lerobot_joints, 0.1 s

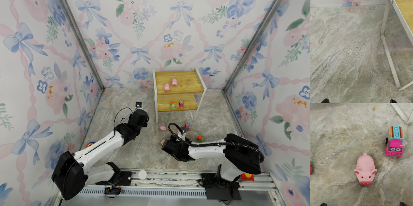R joints 68 94 42 -18 55 70, 238 -87 62, 82 -13 -55, -19 -98 -5, 71. L joints -38 67 45 -15 -29 -19, 320 164 190, 84 -4 -54, -5 -100 -1, 58. Camera -127 61 869, 63 2 -78, 2 -100 -1
{"right_j1.pos": 67.6, "right_j2.pos": 93.9, "right_j3.pos": 42.1, "right_j4.pos": -18.3, "right_j5.pos": 54.5, "right_j6.pos": 69.6, "right_grip.pos": 77, "left_j1.pos": -37.8, "left_j2.pos": 66.8, "left_j3.pos": 44.9, "left_j4.pos": -15.3, "left_j5.pos": -29.0, "left_j6.pos": -19.0, "left_grip.pos": 63}

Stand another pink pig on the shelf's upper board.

{"right_j1.pos": 72.1, "right_j2.pos": 99.2, "right_j3.pos": 46.7, "right_j4.pos": -30.1, "right_j5.pos": 61.2, "right_j6.pos": 82.2, "right_grip.pos": 72, "left_j1.pos": -29.7, "left_j2.pos": 60.1, "left_j3.pos": 39.6, "left_j4.pos": -11.9, "left_j5.pos": -20.6, "left_j6.pos": -12.1, "left_grip.pos": 64}
